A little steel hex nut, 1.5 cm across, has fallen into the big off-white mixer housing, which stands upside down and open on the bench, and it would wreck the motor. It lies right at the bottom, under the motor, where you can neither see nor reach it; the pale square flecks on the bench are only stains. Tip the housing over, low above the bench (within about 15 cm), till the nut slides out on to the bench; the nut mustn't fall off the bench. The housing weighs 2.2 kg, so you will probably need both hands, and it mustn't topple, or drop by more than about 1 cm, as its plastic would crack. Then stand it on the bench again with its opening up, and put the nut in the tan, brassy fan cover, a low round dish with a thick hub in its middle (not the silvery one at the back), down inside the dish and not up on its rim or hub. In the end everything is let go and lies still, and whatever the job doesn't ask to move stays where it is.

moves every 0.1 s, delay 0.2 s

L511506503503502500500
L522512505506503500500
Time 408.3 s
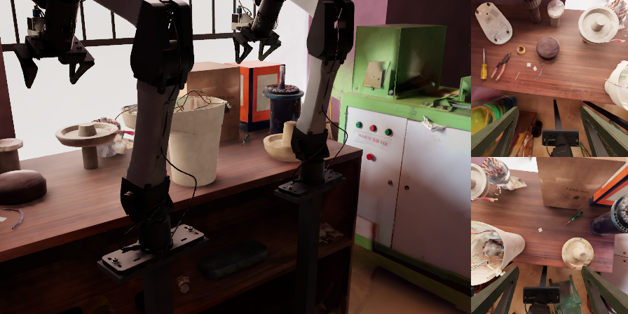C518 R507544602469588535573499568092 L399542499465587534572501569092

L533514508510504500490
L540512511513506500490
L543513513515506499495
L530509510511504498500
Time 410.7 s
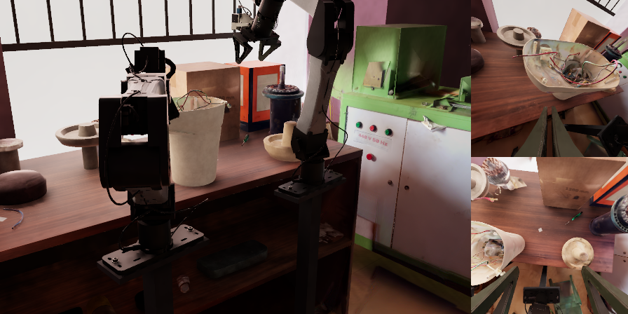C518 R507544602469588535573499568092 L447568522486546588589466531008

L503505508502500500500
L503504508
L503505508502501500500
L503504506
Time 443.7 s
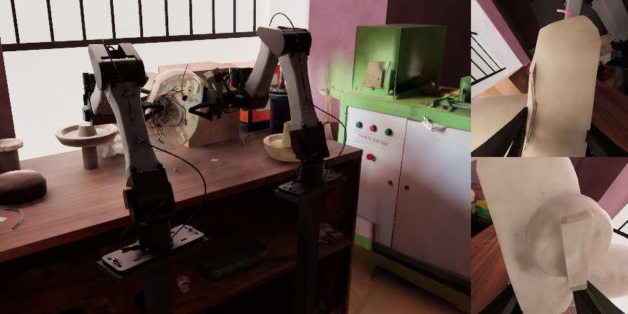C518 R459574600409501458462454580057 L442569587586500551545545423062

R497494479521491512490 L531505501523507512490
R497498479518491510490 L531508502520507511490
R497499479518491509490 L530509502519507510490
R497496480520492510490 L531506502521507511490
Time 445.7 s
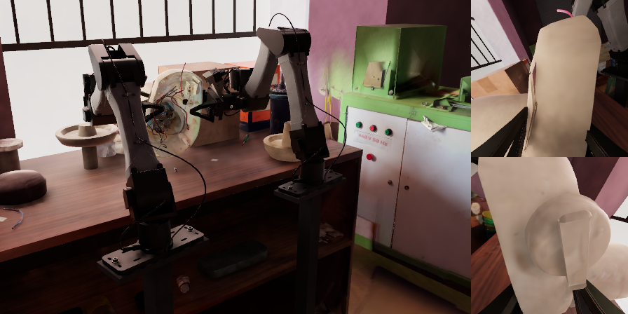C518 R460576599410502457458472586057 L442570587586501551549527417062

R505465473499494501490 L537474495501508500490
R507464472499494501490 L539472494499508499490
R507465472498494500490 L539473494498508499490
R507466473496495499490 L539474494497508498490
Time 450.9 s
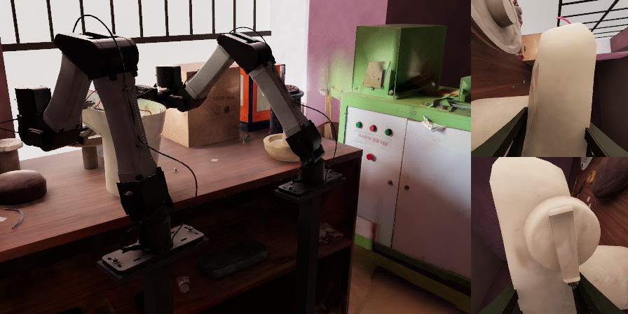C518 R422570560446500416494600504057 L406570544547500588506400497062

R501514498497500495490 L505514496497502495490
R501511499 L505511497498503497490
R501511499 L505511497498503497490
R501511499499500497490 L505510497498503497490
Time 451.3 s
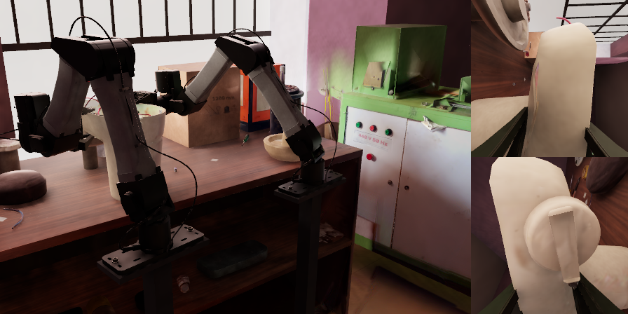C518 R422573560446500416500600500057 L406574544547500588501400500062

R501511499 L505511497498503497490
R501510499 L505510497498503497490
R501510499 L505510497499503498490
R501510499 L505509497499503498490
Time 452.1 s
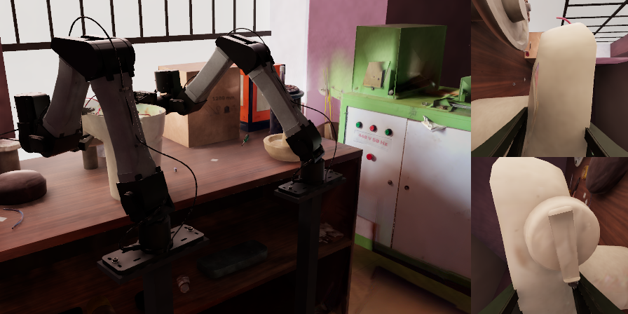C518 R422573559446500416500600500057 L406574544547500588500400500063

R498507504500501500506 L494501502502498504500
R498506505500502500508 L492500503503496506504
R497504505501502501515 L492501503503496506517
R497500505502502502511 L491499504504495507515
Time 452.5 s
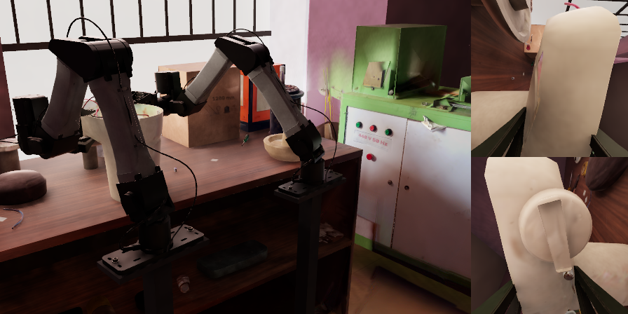C518 R423574559447500415502600499068 L408575543552500586494400503065

R497498505502502503516 L490495505505494510516
R497494506504502507512 L490493505505494510511
R496493506504503507506 L489493505506494511505
R496495505503503505500 L489490506508494514500
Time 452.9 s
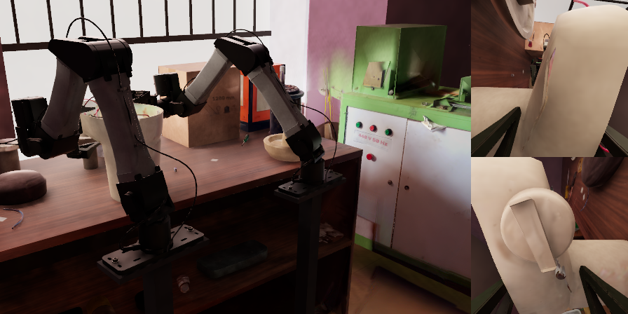C518 R423576559448500415505600497089 L408576542553500585489401507089

R496496505502503503500 L489489506508494514500
R496497506502503503500 L489490506507494513500
R496497506503503504500 L489491505507494512500
R496497505502503504500 L489491505507494512500
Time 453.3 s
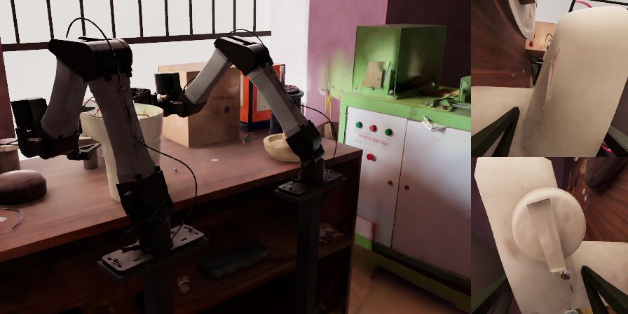C518 R423575559448500415503600498091 L408576542553500585490401506091

R496496504503502504500 L490492506506494511500
R497498503 L491494506504494508500
R497498502 L491495506503494506500
R497493502503501505500 L492495505502494505500
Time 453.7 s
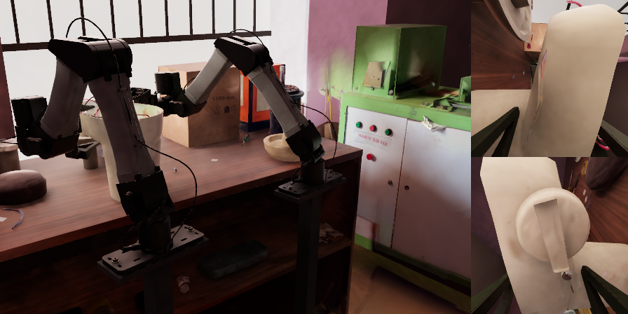C518 R423575559448500415503600499091 L408575542553500585495400503091

R498494501502501503500 L492496505501494503500
R500496501 L492497505501494502500
R500497500 L494499504500495501500
R501497500 L496501502499497498500
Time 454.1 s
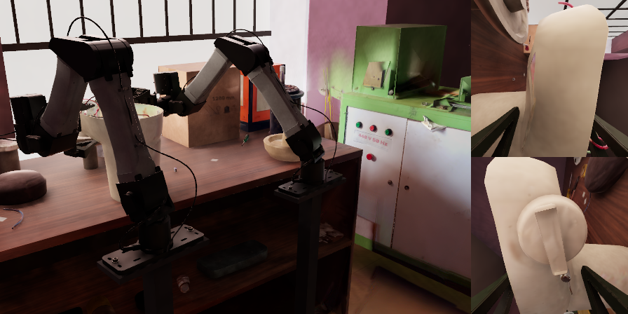C518 R422575560447501415500600500091 L407574542552500586500400500091

R501496500 L498502501498498497500
R501497500 L500502500498499498500
R501496500 L500503500
R501496500
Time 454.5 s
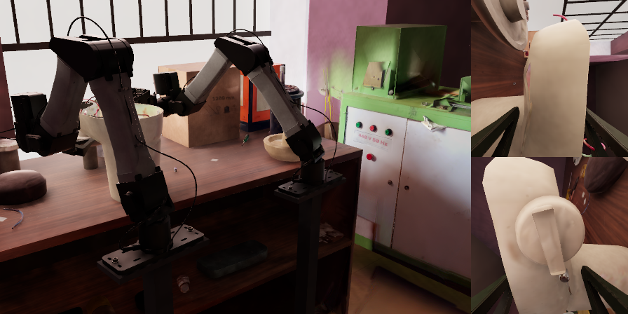C518 R422575560446501416501600500091 L405574543548500587500400500091

R501496500 L501497500502501503500
R501496500 L501497500
R501496500 L501498500
R500498500
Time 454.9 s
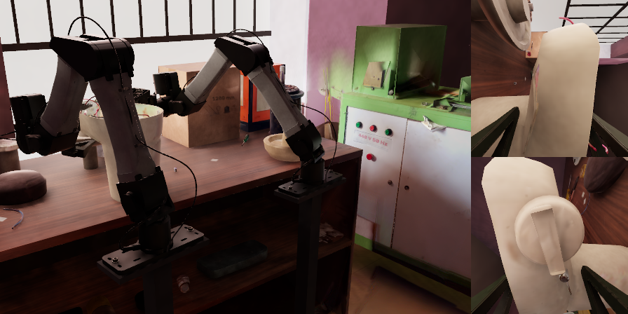C518 R422575560446501416501600500091 L405575543547501588500400501091

hold
hold
hold
hold
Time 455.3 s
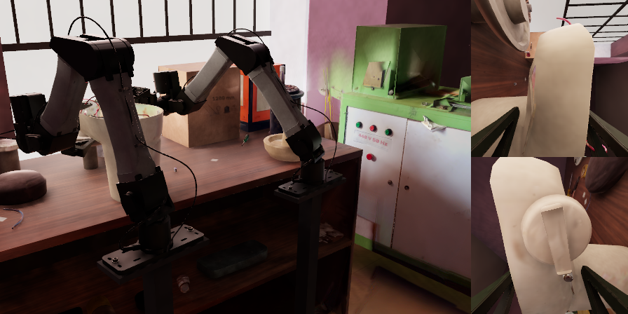C518 R422574560446501416500600501091 L405574544547501588501400500091

R503500508500503500500 L495500493500497499500
R506500516500506500500 L489500488500493499500
R512500528500512500500 L480501477499486498500
R518502536499516498500 L476506470498481495500
R521505539497519496500 L473506467498477496500
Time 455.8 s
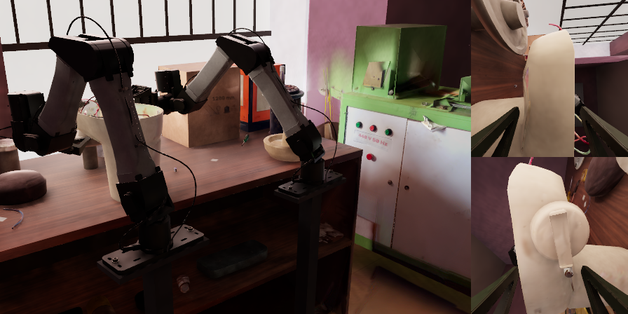C518 R423573563444501417498600502091 L402572541545500589504400498091

R521506539496520496500 L472507466498476495500
R515508526496515496500 L479507475498481496500
R510510514495514491500 L488508487498488496500
R506511505496514488500 L496509496499494496500
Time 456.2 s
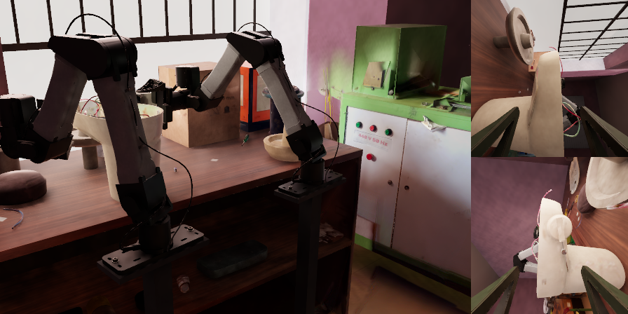C518 R430571577427500431496600504091 L393571529523500597504400499091

R507512503502516487491 L499510498499496496500
R508512504508517488491 L500511498498497495500
R510517505512515487485 L499512498498497494500
R510522506514514486490 L499511498498497496500
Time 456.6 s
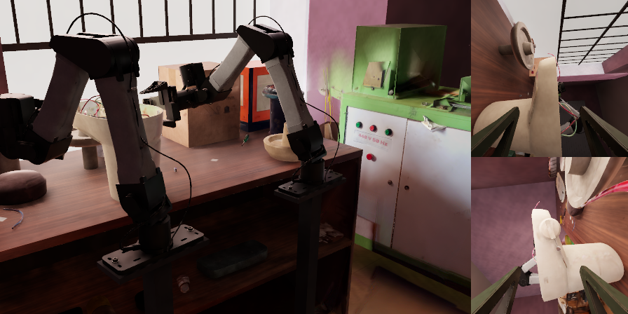C518 R432573578420509440514599497085 L393571529520500598504400499091

R511526505515511484485 L499508498499497498500
R511527506515509483489 L499506499
R510526506516506482485 L499504500
R508521508517504483489
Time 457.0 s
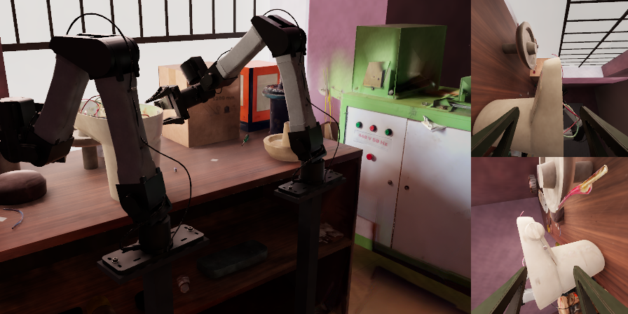C518 R437579579417531453535594501066 L393573528518501598500400501091

R507519507518502483486
R507519504518500483491
R507522502517498482490
R507523503516497481493
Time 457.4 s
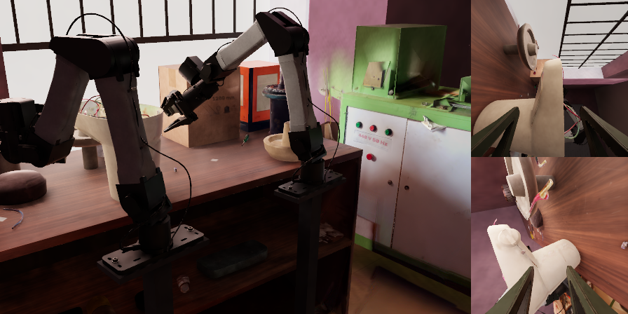C518 R442586581426555462557582508047 L392573528517501599500400501091

R507525503515496480493 L500502500
R507531504514495479500
R507538503514495477500
R508542503513495476500
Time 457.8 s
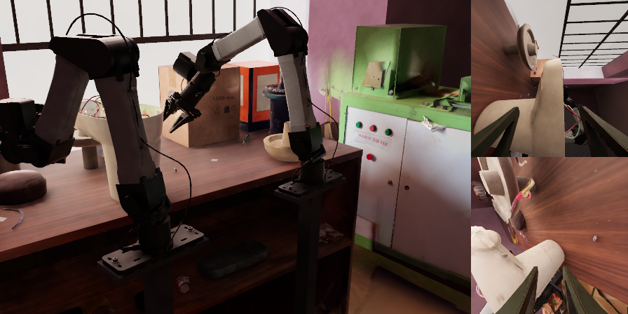C518 R446589581440574470571567521037 L392573528517501599501400501091

R508540503514494476500
R507538504514494476500
R506538504515495477500
R506537503515495479500
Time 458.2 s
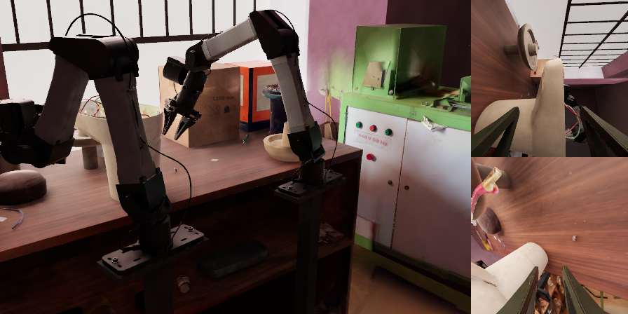C518 R449596581460589477583545533036 L392573528517501599500400501091

R506532503512497483500
R505529503511498485500
R504527503510498486500
R503527500509498486500
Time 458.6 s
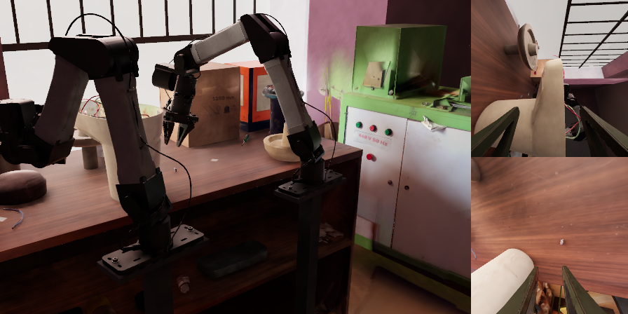C518 R451602582477597489587526542036 L392574528517501599500400501091

R503527499509499487500
R503527500509500488500
R503526500510501488500
R502525500509502490500
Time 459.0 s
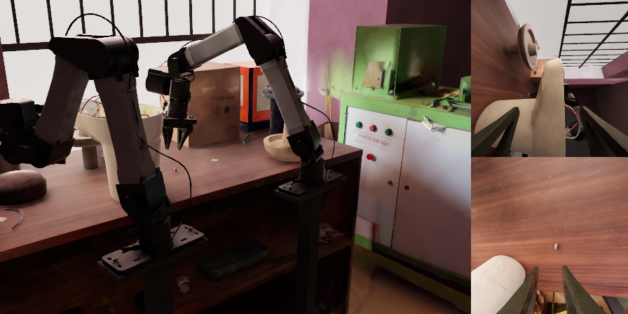C518 R451605582486599498587513547036 L392574528517501599500400501091

R502522499506502492500
R502519499503502494500
R502519499501502495500
R502518498500502495500
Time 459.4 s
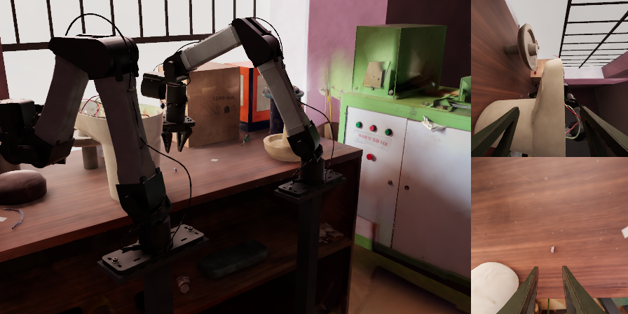C518 R451607583491599506588505548036 L392574528517501599500400501091

R502519497500502495500
R501519497500502495500
R501515497500502496500
R500508498
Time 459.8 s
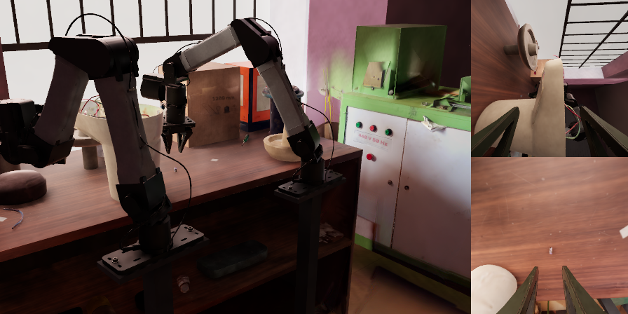C518 R452608583493600507588503547036 L392574528517501599500400501091

R500503499
hold
hold
hold
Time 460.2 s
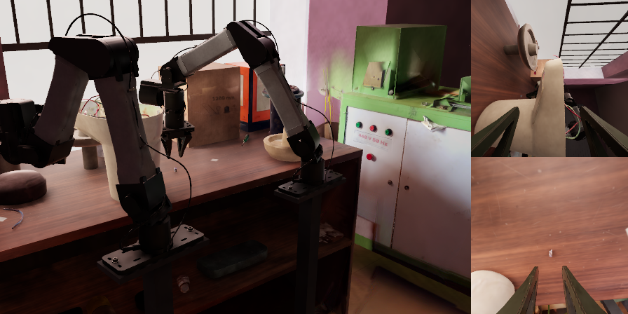C518 R452611583496600508589500546036 L392574528517501599500400501091

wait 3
R501507499
R501512499499501500500
R503517499
R506520497498502498500
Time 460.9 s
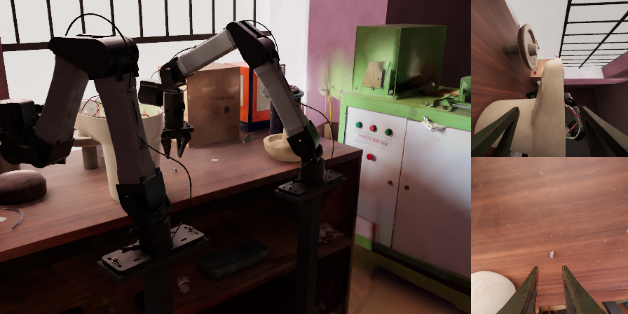C518 R451612583494600508589501546036 L392574528517501599500400501091

R506520497498502498500
R506518497499503498500
R506514497499502498500
R506512497
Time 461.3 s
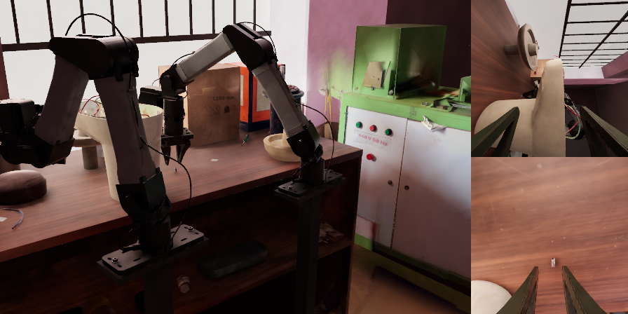C518 R451617583494599508589501545036 L392574528517501599500400501091

R505511498
R505510498
R505510498
R505511498
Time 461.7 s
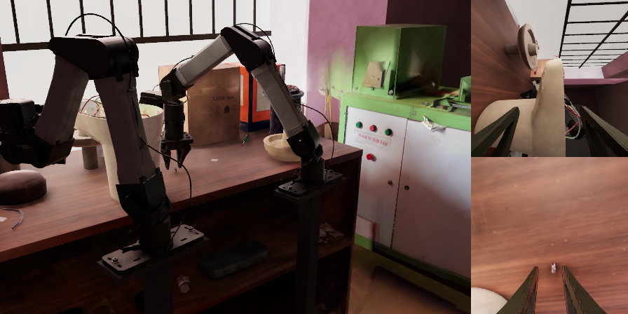C518 R451620583495600508590501544036 L392574528517501599500400501091

R505510498
R506508498
R506506498
R506506498499500498495
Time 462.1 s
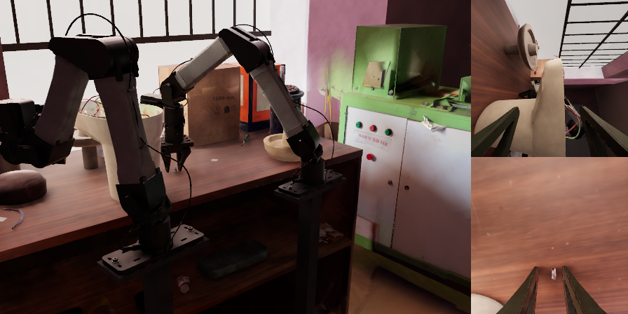C518 R451622583495600508590501544036 L392574528517501599500400501091

R506506498499500498495
R505505498499500499490
R505505497498500499490
R505505497498500499490
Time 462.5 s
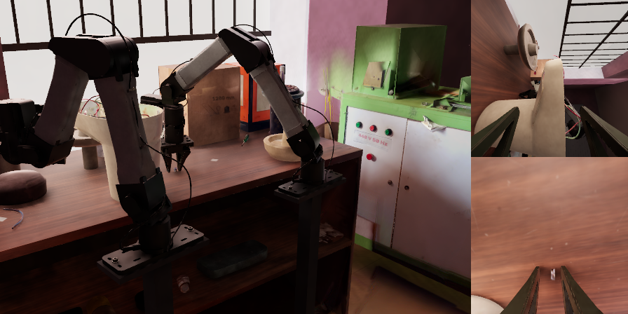C518 R451622583495599509590501543030 L392574528517501599500400501091

R505505496498500499490
R505505496497500499490
R505505496497500498492
R505505495497500498493
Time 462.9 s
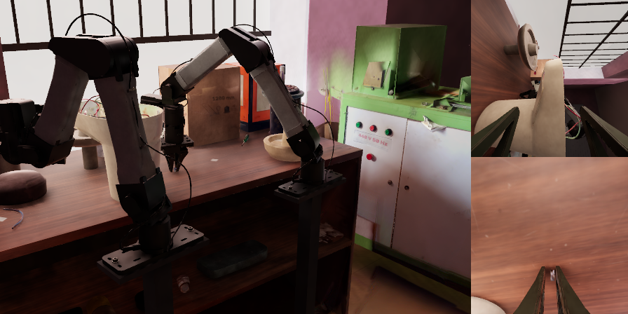C518 R451622584495599510590500543015 L392574528517501599500400501091

R505505496497500498495
R505505496497500499495
R505505496
R505505497
